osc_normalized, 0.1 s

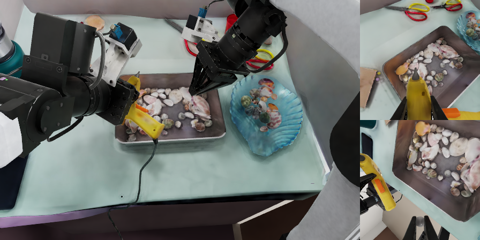R 335 -115 157, -12 52 -85, 25 -81 -53, 12. L 349 17 148, 51 -48 -71, -66 -75 4, 30. Camera 56 -1 558, 47 -15 -87, -17 -98 8

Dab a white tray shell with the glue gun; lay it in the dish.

[-0.009, -0.074, -0.028, -0.075, -0.014, -0.037, 0.81, 0.030, -0.028, -0.011, 0.027, 0.069, 0.048, 0.59]
